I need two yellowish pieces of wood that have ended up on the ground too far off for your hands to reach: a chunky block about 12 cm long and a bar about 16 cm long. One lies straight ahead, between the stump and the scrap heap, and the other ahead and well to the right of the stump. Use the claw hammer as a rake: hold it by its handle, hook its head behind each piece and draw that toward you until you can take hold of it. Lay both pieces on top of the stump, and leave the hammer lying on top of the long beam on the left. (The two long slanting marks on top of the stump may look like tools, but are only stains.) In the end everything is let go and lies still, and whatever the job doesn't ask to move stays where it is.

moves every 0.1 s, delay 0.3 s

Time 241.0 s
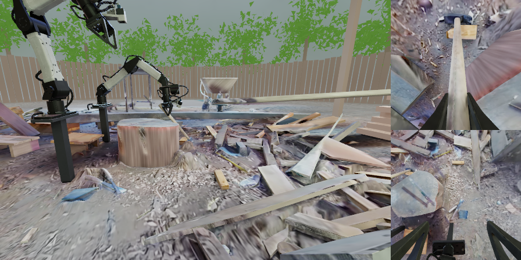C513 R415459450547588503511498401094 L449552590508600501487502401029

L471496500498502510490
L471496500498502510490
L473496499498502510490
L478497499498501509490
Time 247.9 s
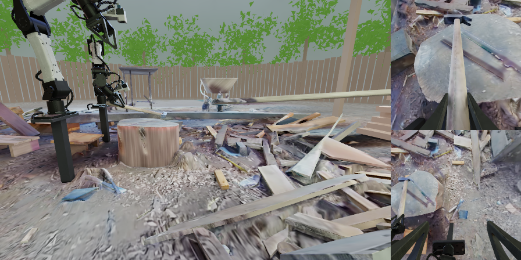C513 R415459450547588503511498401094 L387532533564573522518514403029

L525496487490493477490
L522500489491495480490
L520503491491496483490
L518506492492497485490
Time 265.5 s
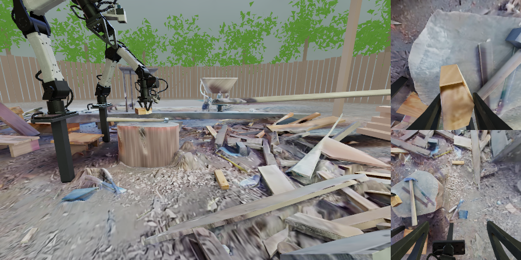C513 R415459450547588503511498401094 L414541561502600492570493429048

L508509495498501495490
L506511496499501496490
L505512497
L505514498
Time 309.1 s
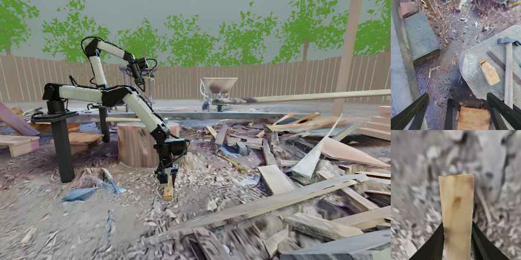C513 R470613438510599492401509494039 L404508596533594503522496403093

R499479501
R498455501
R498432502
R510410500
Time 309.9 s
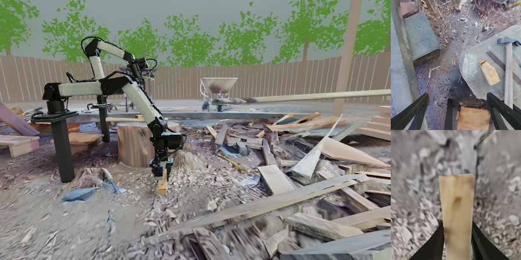C513 R467599438507599493401507492039 L404508596533594503522495403093

R497485501
R498485501
R500485501
R502485500
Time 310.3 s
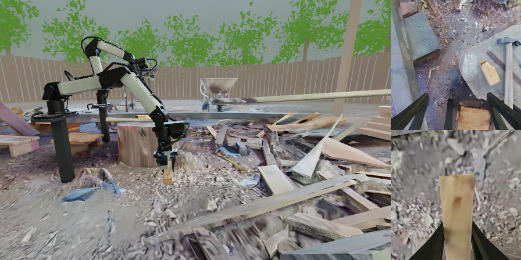C513 R470594438510599493401509492039 L404508596533594503522495403093

R505486500
R506489499
R504495500
hold
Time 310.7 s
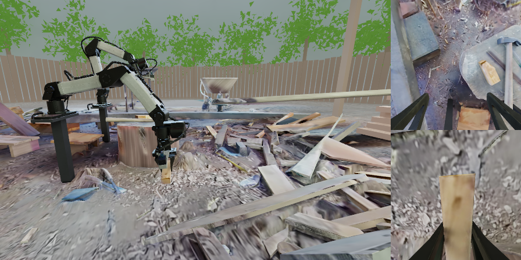C513 R469592439508599493401507492039 L404508596533594503522495403093

R498503500
R498503500
R498503500
R499503500
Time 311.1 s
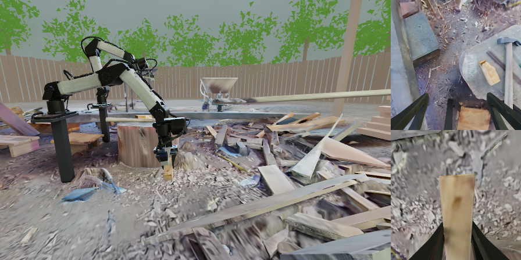C513 R470590438509599493401509492039 L404508596533594503522495403093

R500502500
R500502500
R500502500
R500502500
R500502500
R499479502499494500490
R498456503498488501490
R499434504497482501490
R507417504497479499490
R508413503497478498490
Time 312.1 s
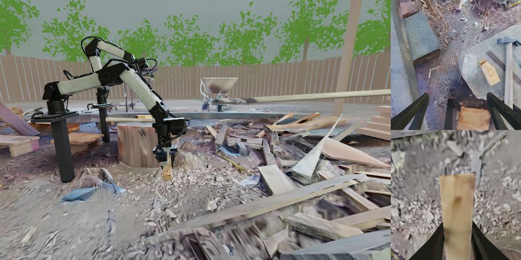C513 R467588439506600493401506489039 L404508596533594503522495403093

R500420505497477501490
R491429508496476504490
R486434512496475506490
R482436523496473506490
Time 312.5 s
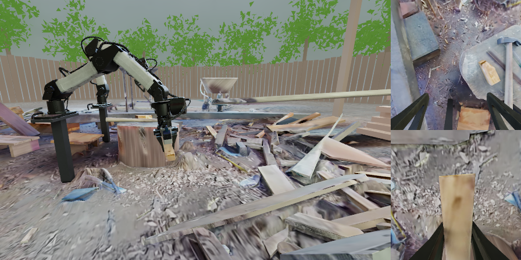C513 R472561438513599493405510472039 L404508596533594503522495403093

R481435532495471505490
R481448538496474503490
R478465541496477503490
R474482540495480504490
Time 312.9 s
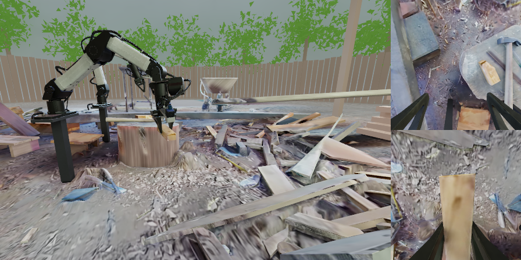C513 R468543443510599493413505451039 L404508596533594503522495403093

R480493525496486504490
R483496524496488502490
R485495526496489499490
R483494533495488498490
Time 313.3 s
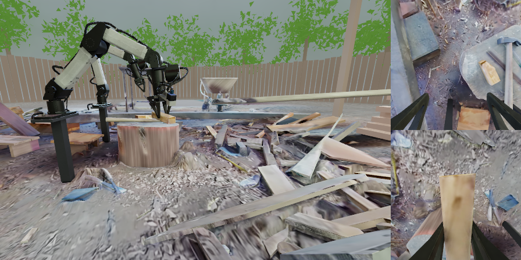C513 R461535457508600494425502434039 L404508596533594503522495403093

R494491527496490496490
R499491529496489494490
R497493528496490494490
R492495532496489494490
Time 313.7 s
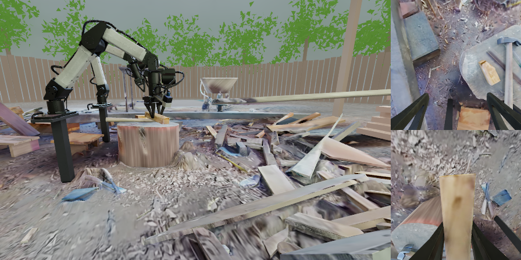C513 R453535467503600494433497426039 L404508596533594503522495403093

R497494524496491494490
R498494528496490494490
R498494529496490493490
R493495534496489494490
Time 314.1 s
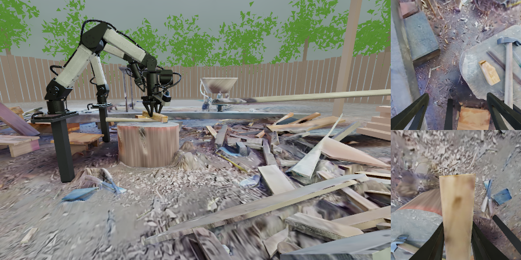C513 R448536477503600494441497420039 L404508596533594503522495403093

R497494526497492494490
R497494528497492494490
R496495529497492494490
R492496534497490494490
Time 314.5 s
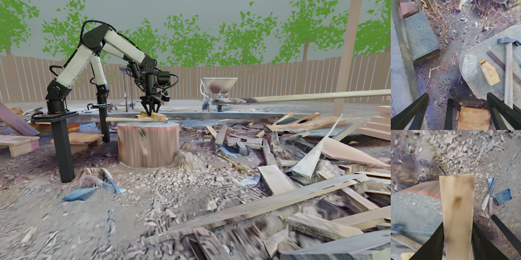C513 R443536487504600493450495414039 L404508596533594503522495403093

R496495527497493494490
R495496529498493494490
R495497529498493494490
R492499534497492494490
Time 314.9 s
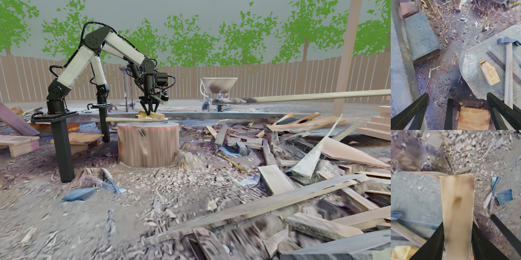C513 R438537497504600492460494409039 L404508596533594503522495403093

R496499526497494494490
R499510520498496494490
R505519511498499495490
R507526507498500495490
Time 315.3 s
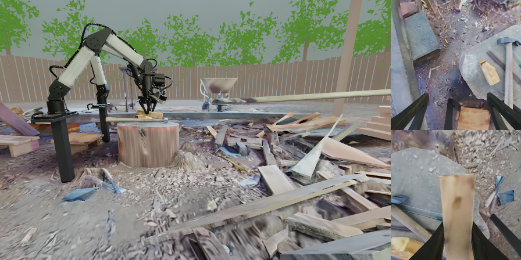C513 R433537507505600492469494405039 L404508596533594503522495403093

R506530506497500496490
R504533504496500497490
R502530503496500497490
R502527502496500497490
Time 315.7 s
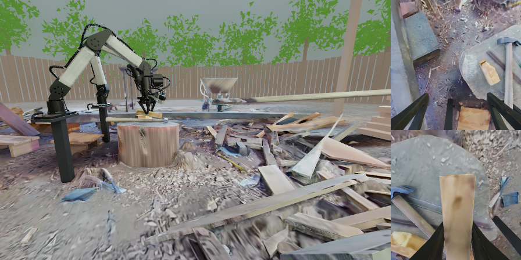C513 R433538510508599494470496405039 L404508596533594503522495403093

R504524501497500497490
R506525500497500497490
R505526499496501498490
R504526498496501498490
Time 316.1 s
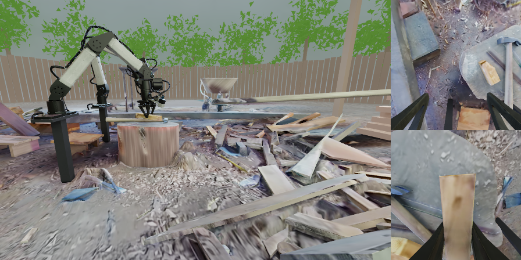C513 R432543511508599493471496404039 L404508596533594503522495403093

R503526498496500498490
R503522498496500497490
R504519498496501497490
R504517498496501498490
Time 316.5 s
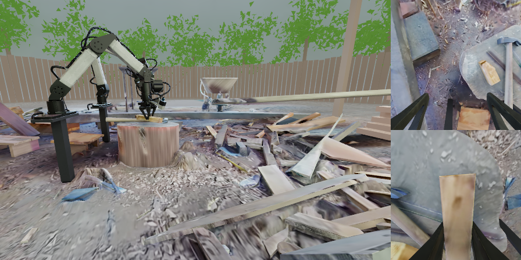C513 R433546512508599493471496404039 L404508596533594503522495403093

R503517498496500498490
R503516498496500498490
R504516499497500498490
R502514498497500498490
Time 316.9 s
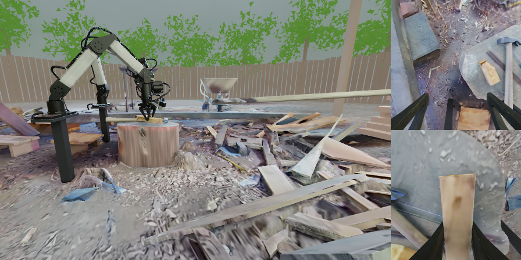C513 R433547511508599493471496404039 L404508596533594503522495403093

R502508499
R501504499
R500503498
R499503498
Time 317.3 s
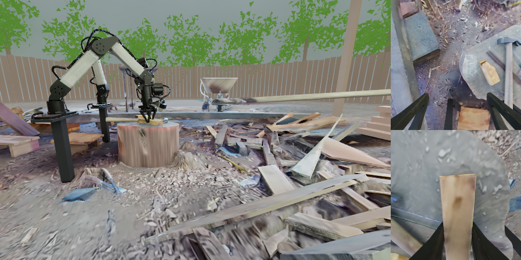C513 R433550511510599491472494404039 L404508596533594503522495403093

R498502498
R498502498
R498502498
R498502498
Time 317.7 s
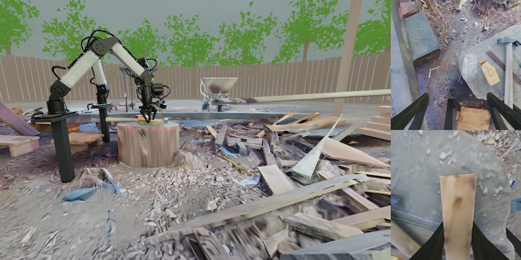C513 R434550511511599491471494404039 L404508596533594503522495403093

R498502499
R498501499
R498501499
R499501499
hold
R498501500
R498501500
hold
R498501499
R498501499500500501527
R498501500500500501527
R499501500500500501525
R503496503
R505492504
R505492504
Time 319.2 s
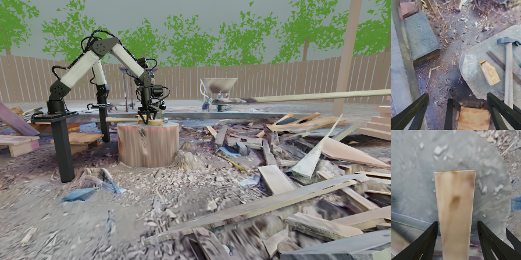C513 R432552510509599489471492405064 L404508596533594503522495403093

R505492504
R504479504 L498502485501500497500
R504465505 L495504471502500494500
R503453504 L492506459503499492500
R503454503 L496502469503498491500
R501449498 L500500473503495490493
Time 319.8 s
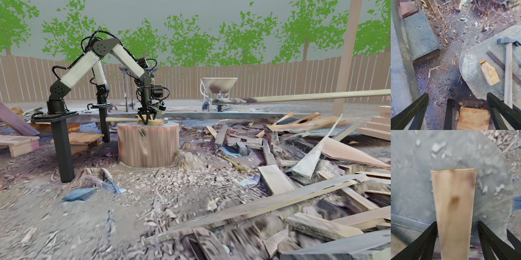C513 R433552511509599489471492405064 L403509593533594503521495402093

R498447493 L501501472503493489493
R496445489501499499500 L498503464504494488500
R498452491 L499501472503494489500
R497456483501498497506 L500500475503492488500
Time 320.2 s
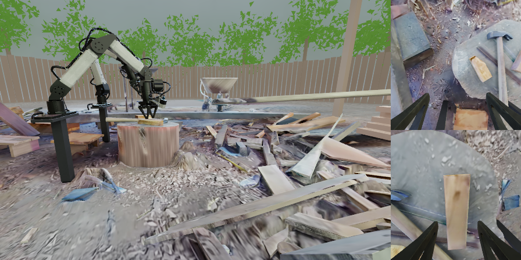C513 R433542511510599489471492404064 L400511580539592504519497402087

R495462474501497496506 L500500473503492487500
R492463465500495496500 L498501465503493486500
R492471469499495497500 L500501474503493488500
R494476468499494496506 L501503476503492489492
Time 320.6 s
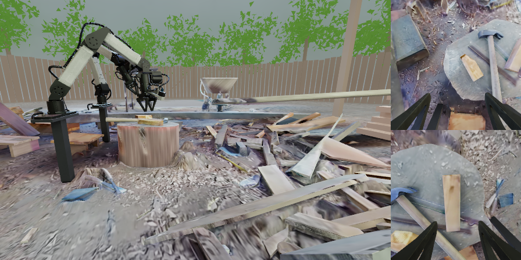C513 R433531508512599491470495405070 L398512568545589507518499402087

R492481465498494496506 L500506474504491489492
R490481458498493495500 L497508465504493488495
R498480468500494493500 L500504474503493489500
R501479470500493491505 L503501474502492488500
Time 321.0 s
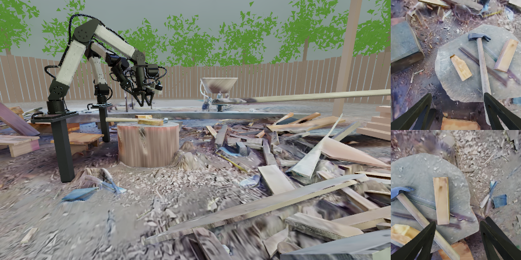C513 R429525498512599491472494404075 L396513557553584509519499402080

R502480469500493490505 L504498470502492486500
R499481463500492490500 L502498459502494485500
R502482470500494491500 L504496467501495486500
R504481471500493490506 L505501472501494486493
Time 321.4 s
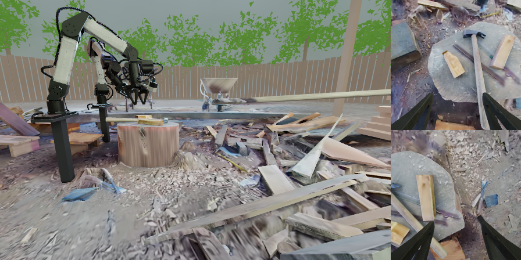C513 R426522487514599491475495403079 L393517547557581514520503402079

R503482469500492490506 L504508473501494486493
R498482462500492490500 L502515466502495487500
R501483471500493491500 L502510473501496488500
R502483475501492490505 L506515484499496490500
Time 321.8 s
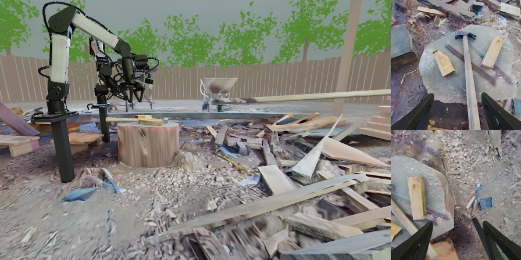C513 R424518476518598491477496403084 L392521537564575517522503402073

R501484474501491491505 L507522493499496491500
R498484471501491491500 L506532496500497493500
R501483474501492491500 L503532500501498494500
R502485480501491491505 L501520503502499495500
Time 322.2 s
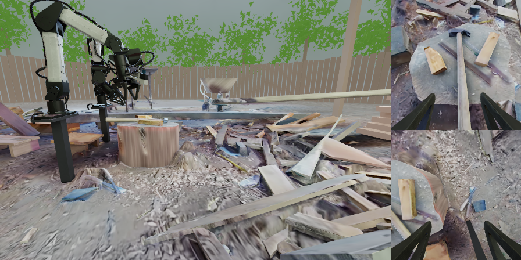C513 R422515466522597491479496402088 L391527529567572518524502403073

R502488485501491492505 L501507501501499495500
R501489486501492492500 L501501501501499495500
R503488488502493492500 L500502503503499496500
R504489491502493492500 L500502505504499496500
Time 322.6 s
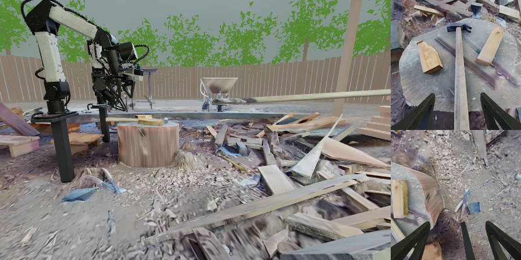C513 R421512456526596491481496402092 L392534529568571518525500403073

R505490493502493492500 L499502505504499496500
R504491495501494493500 L499502505504500497500
R504490495501494493500 L499502504503500498500
R505490495501495492500 L500502504
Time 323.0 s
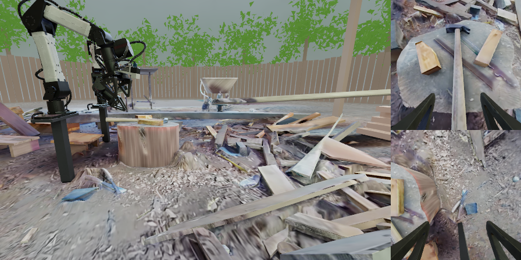C513 R420511451527596492483497401092 L392534529570570518525500403073

R504490495501495492500 L500502503
R504491498501495493500 L499501502
R506492500501495493500
R506492502501496493500
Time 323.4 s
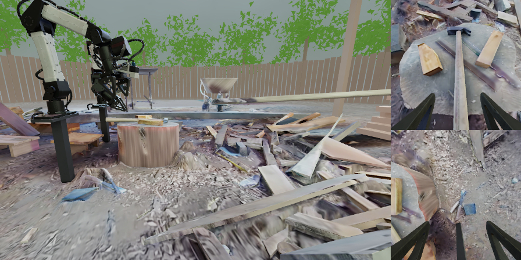C513 R419510449528596493485497401092 L392535529571568520525502403073

R506492502501496493500
R506492502501497493500
R506493502501497493500
R506493501501498494500
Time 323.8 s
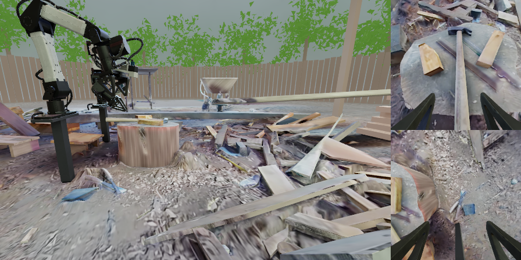C513 R419510448529596493486497401092 L392535530571568520525502403073

R505496501501498496500
R504498501
hold
hold
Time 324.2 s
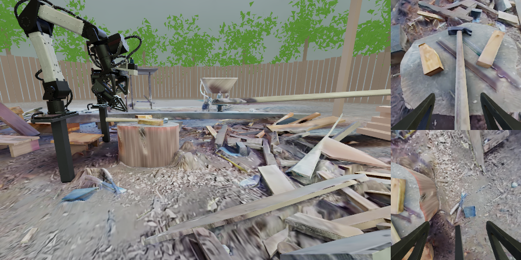C513 R420508448534594495488499401092 L392535530571568520525502403073

hold
hold
hold
L501514495
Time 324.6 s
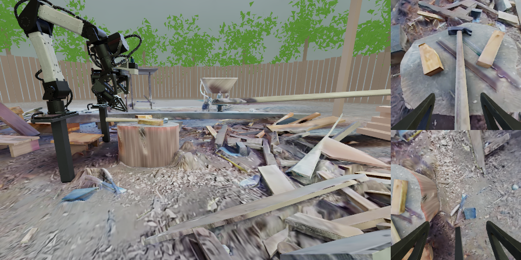C513 R421508449535594495489499401092 L392535530571568520525502403073

L502527491
L502536491
L503535491
L504525491496500499500
L504519491495500498500
L503513493496500499481
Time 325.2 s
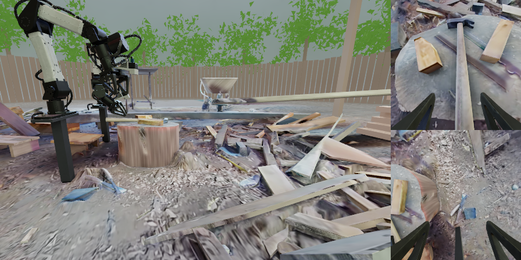C513 R421508449535594495489499401092 L392545530570568522525506403073

L502511495497500499481
L501507497498500500460
L501506498499500500460
L500505499499500501460
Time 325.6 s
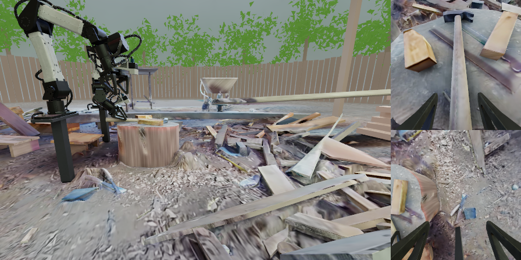C513 R421508449535594495489499401092 L392549528571568520525503403054

L500505500500500501473
L500505500500500501473
L500505500500500501473
L500480500
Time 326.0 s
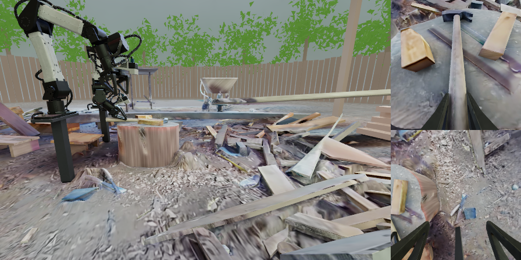C513 R421508449535594495489499401092 L393549528571568520525502403028

L500456500
L500432499
L502413499
L507425497500499495490
L510444498500499493490
L509464501501498493490
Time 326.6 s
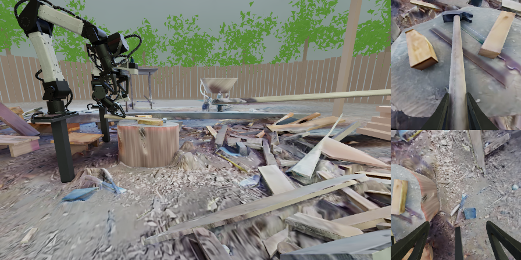C513 R421508449535594495489499401092 L390540528566573519523504403028

L509470502501498492490
L509470501501498492490
L509471501501498492490
L510472500500498492490
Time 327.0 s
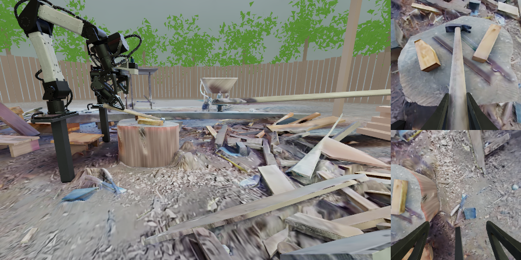C513 R421508449535594495489499401092 L390533527566573518523503403028

L511474498498498491490
L512478496498498490490
L512483497498498491490
L510489500500498492490
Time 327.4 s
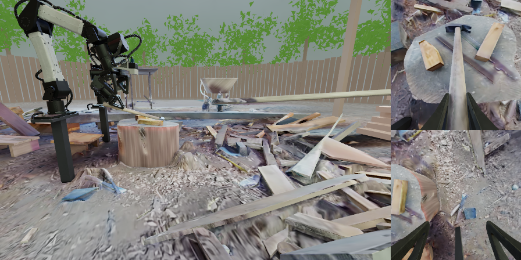C513 R421508449535594495489499401092 L389531528565574519523506403028

L507493502501499494490
L506495501500499495490
L504497500499499496490
L503499499
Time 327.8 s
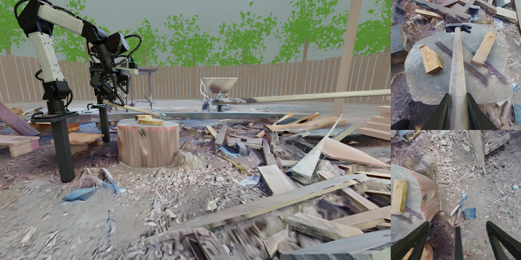C513 R421508449535594495489499401092 L391527527568571519524504403028

L502500498
L501501498
hold
L499502500
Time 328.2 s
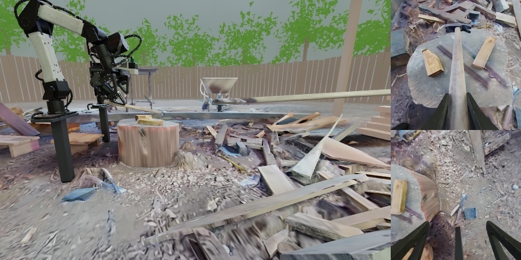C513 R421508449535594495489499401092 L392526527570568520524503403028

L499502501
L499502502
L499502502
L498502502
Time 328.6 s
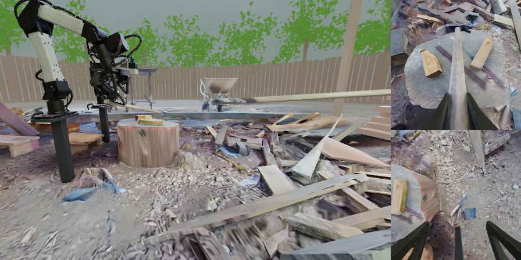C513 R421508449535594495489499401092 L393526527571568519525501403028

L498502502
L497497516502499498490
L497491529503497496490
L496487541504496494490
L498484544504495492490
L501487536504496493490
L501493537504497494490
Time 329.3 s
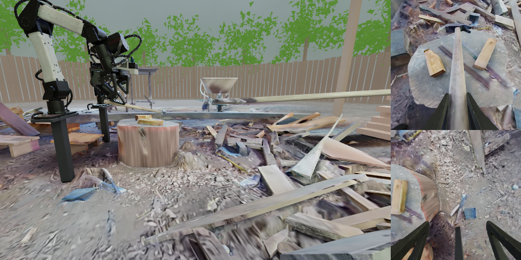C513 R421508449535594495489499401092 L391524532572567519525501403028

L500497538503498496490
L499499541504499497490
L499499543504499498490
L500500542504500498490
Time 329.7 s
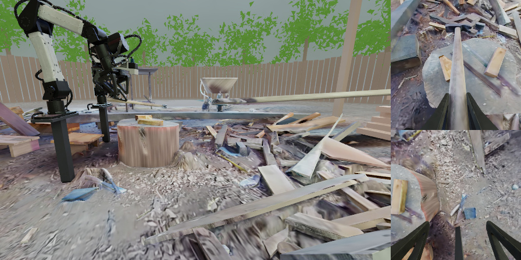C513 R421508449534594495489499401092 L390521545575562523530500405028

L500500541503501498490
L500501540503502498490
L501501538503503499490
L501502535502504499490
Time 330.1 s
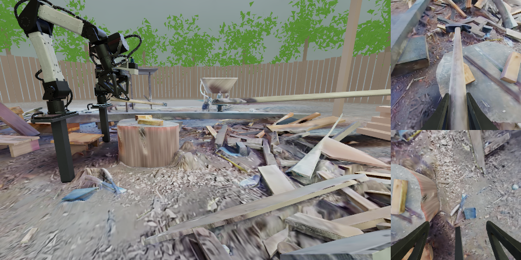C513 R421508449534594495489499401092 L388521561575560527533500406028

L502502533501505500490
L502503530500506500490
L503502527499508501490
L505501524498509500490
